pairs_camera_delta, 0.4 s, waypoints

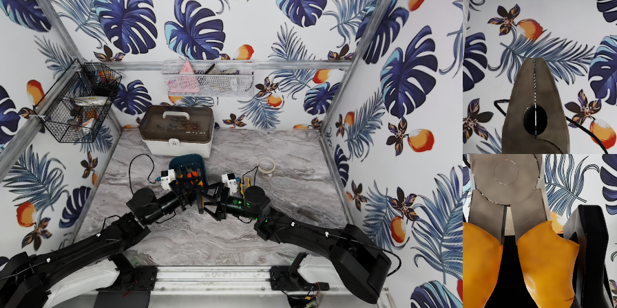R -96 146 701, -97 -17 17, 1 67 75, 92. L -111 101 729, 77 -47 43, 3 -64 -77, 47. Camera 882, 0 -62 -79

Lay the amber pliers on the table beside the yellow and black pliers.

R: position x=-4 y=-5 z=-4 rotation rx=+1.1 ry=-0.7 rz=+1.0 grip=+1 | L: position x=+0 y=+0 z=+0 rotation rx=+0.0 ry=+0.0 rz=+0.1 grip=-47
